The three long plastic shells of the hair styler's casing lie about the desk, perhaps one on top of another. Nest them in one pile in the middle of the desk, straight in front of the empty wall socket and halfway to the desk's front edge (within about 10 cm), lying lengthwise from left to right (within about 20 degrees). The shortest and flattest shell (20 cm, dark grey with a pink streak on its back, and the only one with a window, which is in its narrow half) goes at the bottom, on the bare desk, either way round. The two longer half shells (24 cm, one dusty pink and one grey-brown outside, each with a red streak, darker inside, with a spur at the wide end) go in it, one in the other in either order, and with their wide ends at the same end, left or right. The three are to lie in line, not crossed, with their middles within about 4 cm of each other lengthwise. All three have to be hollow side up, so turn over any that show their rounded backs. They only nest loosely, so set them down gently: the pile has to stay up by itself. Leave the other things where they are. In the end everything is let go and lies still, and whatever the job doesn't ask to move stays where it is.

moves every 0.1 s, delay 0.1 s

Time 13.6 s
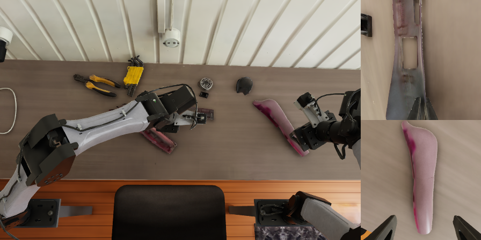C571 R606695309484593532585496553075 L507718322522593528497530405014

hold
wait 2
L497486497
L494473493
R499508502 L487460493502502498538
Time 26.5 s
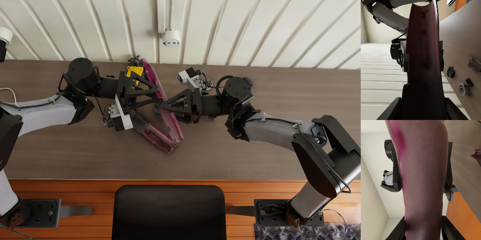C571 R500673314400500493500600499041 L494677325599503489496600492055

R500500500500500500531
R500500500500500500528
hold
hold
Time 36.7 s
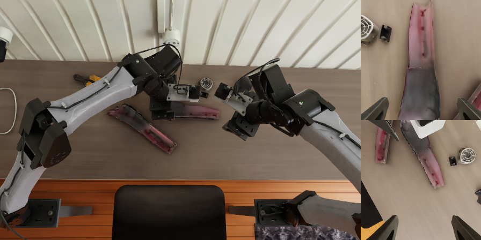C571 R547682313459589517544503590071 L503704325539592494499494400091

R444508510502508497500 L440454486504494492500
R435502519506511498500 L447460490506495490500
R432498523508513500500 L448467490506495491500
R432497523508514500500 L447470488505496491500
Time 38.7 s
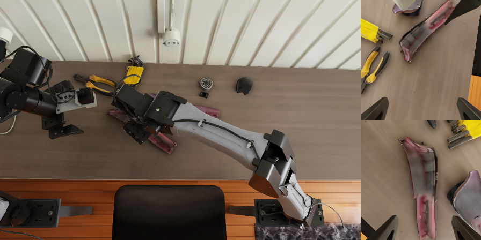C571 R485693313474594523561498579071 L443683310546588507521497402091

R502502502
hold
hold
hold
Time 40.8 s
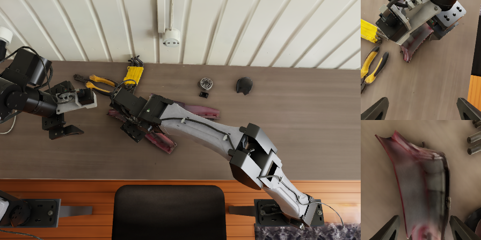C571 R480710317474594522560498580066 L444683309547588507521496402091

R497507499499497502500
R497507499499497502500
R498507499499497502500
R499504499
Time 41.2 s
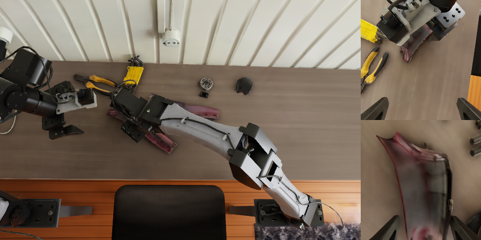C571 R480711317472594521559499581066 L444683309547588507521496402091

hold
R499498500
R499497500
R500498500
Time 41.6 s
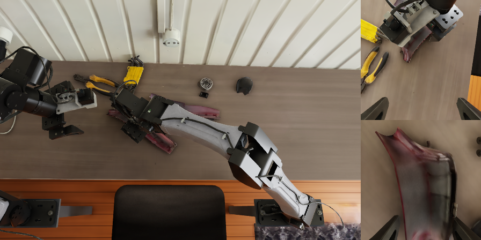C571 R480713317471594520558500582066 L444683309547588507521496402091

R501498500
R501498500
R501498500
R500497500
R500497501
R500497500
R500497500
R500497500
R500497500
R500497500
R500497500
R500497500
R500497500
R500497500
R500497500500500500460
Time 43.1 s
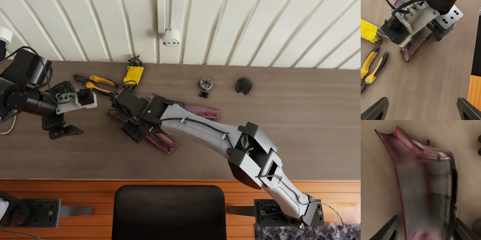C571 R480713317471594520557500582066 L443683309547588507521496402091

R500497500500500500460
R500497500500500500460
R500497500500500500460
R500497500500500500460
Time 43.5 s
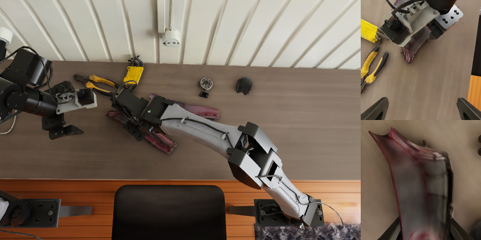C571 R480713317471594520557501582053 L443683309546588507521496402091

R500485500
R500472500
R503453500500498501490
R506440499501496502490
R527447494501487503490
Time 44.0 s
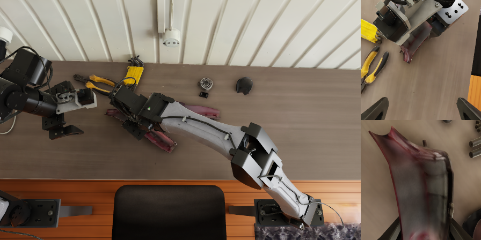C571 R480707317472594519557500582053 L443683309546588507521496402091

R543458490502478504490
R557477487502471504490
R552490490503467507490
R541498492504466509490
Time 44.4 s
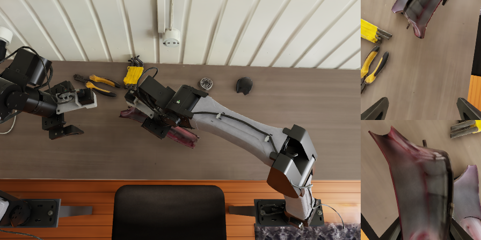C571 R497695314468594513543502590053 L443683309546588507521496402091

R533500491504465509490
R522497492504469510490
R516495493504473510490
R505495495504481508490
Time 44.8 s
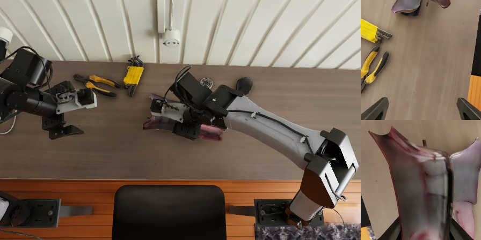C571 R513696313462593503517503598053 L443683309546588507521496402091

R497496496503487506490
R492497497502492505490
R492499498501494504490
R493499498501496504490
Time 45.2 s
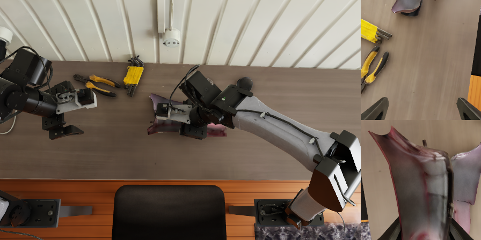C571 R515695313459591501506502600053 L443683309546588507521496402091

R494499499501497504490
R495500499500498503490
R497499499
R498499499
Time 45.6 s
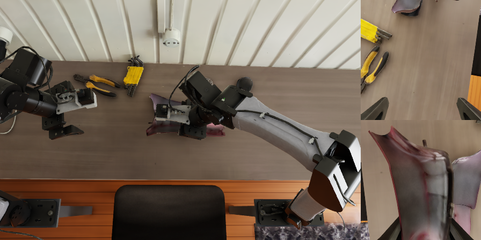C571 R513695313457590500503502600053 L443683309546588507521496402091

hold
hold
hold
hold
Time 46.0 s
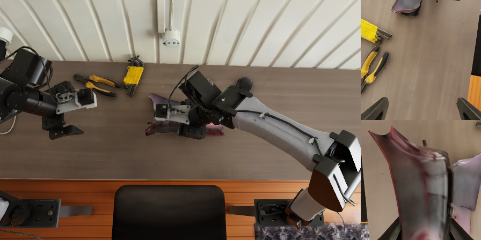C571 R513695313456590500503502600053 L443683309546588507521496402091

R503501514
R505503529
R507505539500501500490
R506510546499502499490
R507519539497500497490
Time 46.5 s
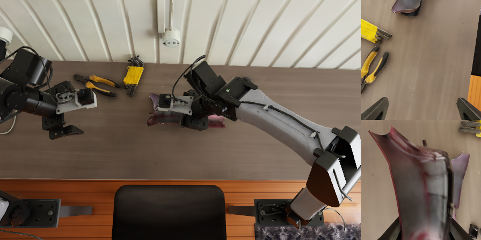C571 R514693321453588503505499600053 L443683309546588507521496402091

R506522532496499496490
R505526520496499496490
R503527510496499496490
R502528504495499497490
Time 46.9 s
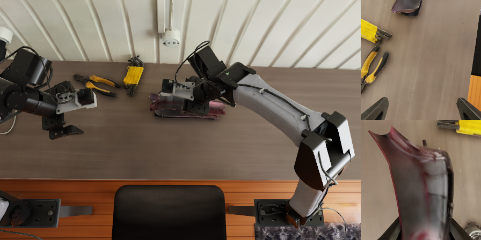C571 R516697331453588504506498600053 L443683309546588507521496402091

R501526503496499497490
R501526504496500498490
R501526503497500498490
R502527502497500498490
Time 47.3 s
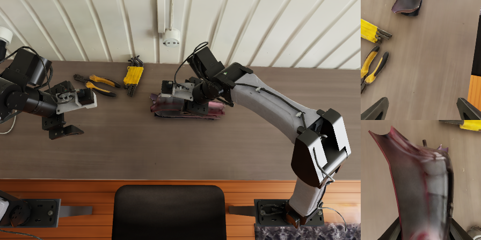C571 R515699332454589503505499600053 L443683309546588507521496402091

R503530501496500497490
R503531501496501497490
R503530501496501497490
R503527501496501497490
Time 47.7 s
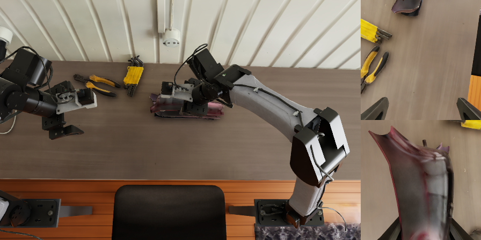C571 R515702332453588503504499600053 L443683309546588507521496402091

R503523501496501497490
R503522501496501497490
R503521501496501497490
R503521500496501497490
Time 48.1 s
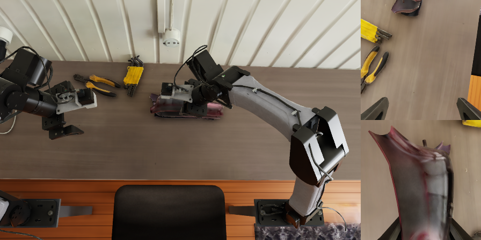C571 R515703332453588503504499600053 L443683309546588507521496402091

R504521500496501497490
R504518500496501497490
R503510500497501498490
R501503500
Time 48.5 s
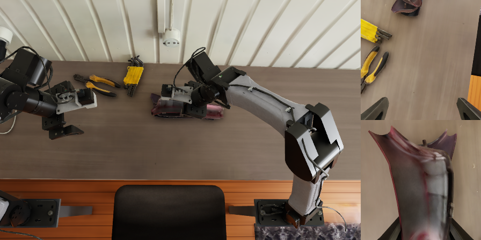C571 R516708332455590501505502600053 L443683309546588507521496402091

hold
hold
R500499500500500500539
R500499500500500500539
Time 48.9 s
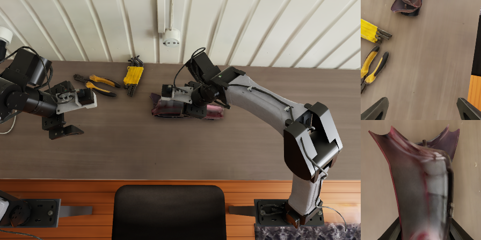C571 R516708332456590500505502600056 L443683309546588507521496402091

R500499500500500500533
hold
hold
hold
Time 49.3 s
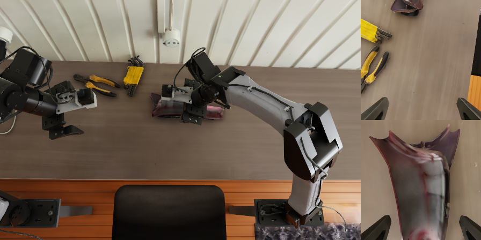C571 R516708332456590500505502600091 L443683309546588507521496402091

hold
R501483499
R502466499
R508450499
R514441497
R529449490501502502500
R538458486502502503500
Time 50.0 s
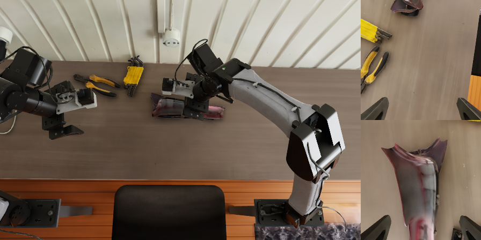C571 R518699334456590500507503600091 L443683309546588507521496402091

R540470483501502503500
R530484484
R523491485
R520493485500498501500
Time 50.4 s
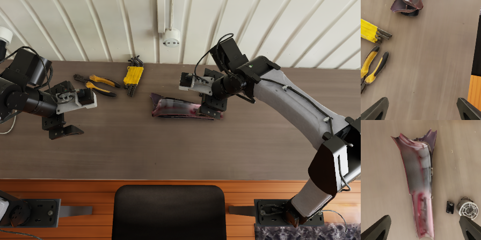C571 R528691332454589503511502599091 L443683309546588507521496402091

R521491485
R520487488502499502500
R515486490503499502500
R513489489
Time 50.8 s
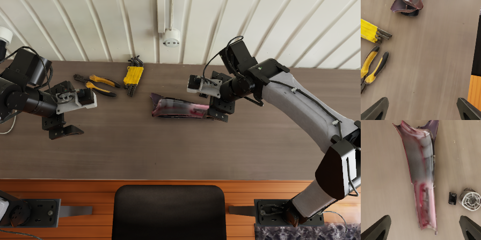C571 R534691330454589503512503599091 L443683309546588507521496402091

R511491489502499502500
R511491490
R512490491
R510489492502499502500
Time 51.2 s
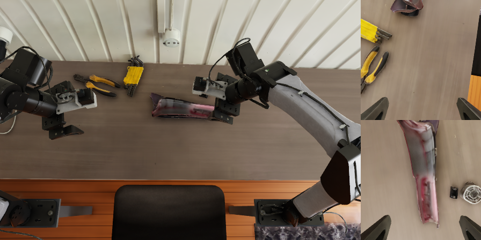C571 R537691329454589503512503599091 L443683309546588507521496402091

R507490492502499502500
R504492492
R503493492
R502492492
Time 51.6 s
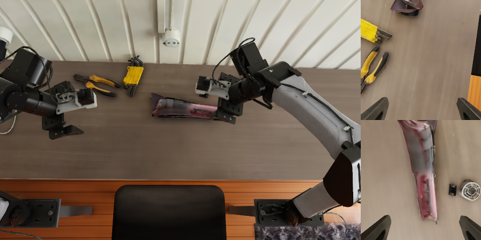C571 R538690329453588504513503599091 L443683309546588507521496402091

R502492493
R502492494
R501495496
R501500497
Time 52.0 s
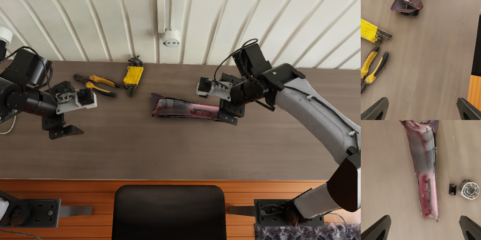C571 R539688328452587505512501599091 L443683309546588507521496402091

R501502499
R500502499
hold
hold
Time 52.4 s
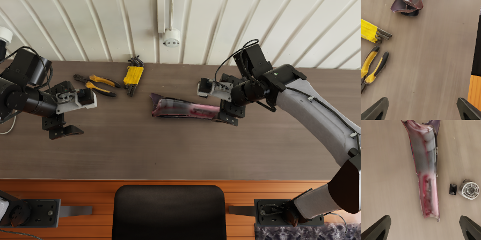C571 R539688327451587505511501599091 L443683309546588507521496402091

hold
hold
hold
hold
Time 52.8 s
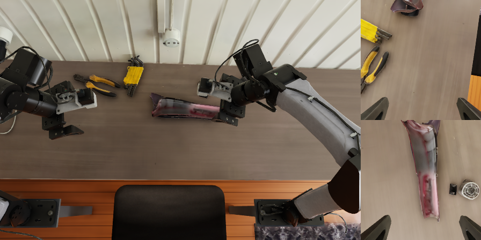C571 R539688327452587505511501599091 L443683309546588507521496402091

hold
hold
hold
hold
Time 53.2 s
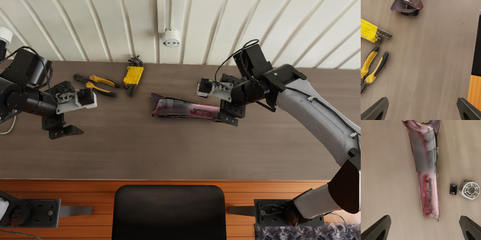C571 R539688327452587505511501599091 L443683309546588507521496402091

hold
hold
hold
hold
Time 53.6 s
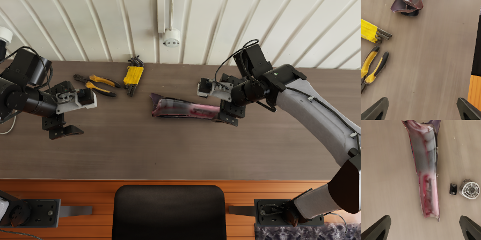C571 R539688327452587505511501599091 L443683309546588507521496402091

done
